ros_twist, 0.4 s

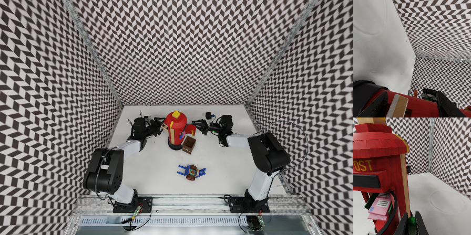R 402 -34 188, 25 97 0, 97 -25 0, 11. L 427 157 157, 68 -69 -26, 18 -19 97, 65. Camera -44 66 797, 63 1 -78, 0 -100 -1

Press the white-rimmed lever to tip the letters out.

right_twist: {linear: {x: 0.000, y: 0.000, z: 0.000}, angular: {x: 0.00, y: 0.00, z: 0.00}}
right_gripper: {position: 0.006}
left_twist: {linear: {x: -0.003, y: -0.002, z: 0.032}, angular: {x: 0.00, y: 0.00, z: 0.00}}
left_gripper: {position: 0.066}
